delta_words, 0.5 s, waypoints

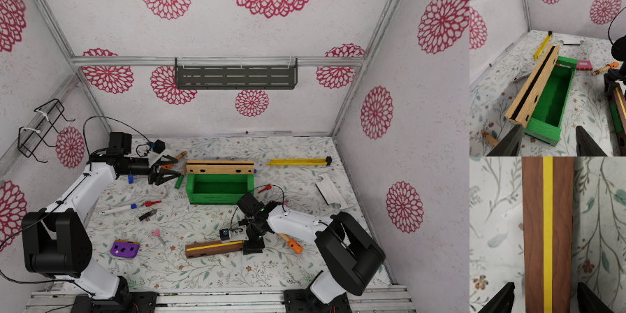R 26 848 300, -34 94 -5, -15 0 99, 65. L -209 644 487, 87 42 27, 29 1 -96, 57. Camera 881, -1 77 64, 100 1 0

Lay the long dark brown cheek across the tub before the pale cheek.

R away 1 tipaway 0 close 65 L open 1
